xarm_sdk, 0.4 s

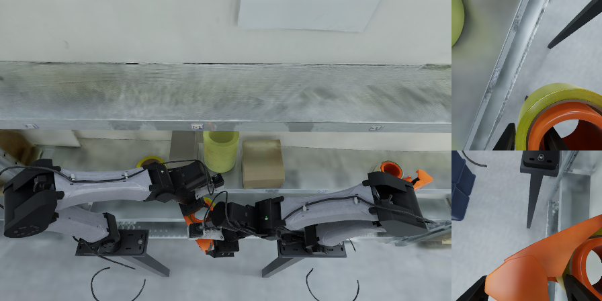R -2 11 90, -6 63 -78, 99 12 3, 75. L 118 45 67, 14 -33 -93, -92 -40 1, 30. Camera -165 -22 869, 51 -2 -86, 0 -100 2
right.set_servo_cartesian([-1.7, 10.6, 90.2, 178.0, -38.9, 98.4])
right.set_gripper_position(695)
left.set_servo_cartesian([118.1, 45.2, 67.4, 179.6, -20.9, -66.3])
left.set_gripper_position(274)

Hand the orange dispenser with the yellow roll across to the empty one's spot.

right.set_servo_cartesian([-10.0, 15.7, 81.7, 179.7, -39.4, 98.5])
right.set_gripper_position(698)
left.set_gripper_position(0)
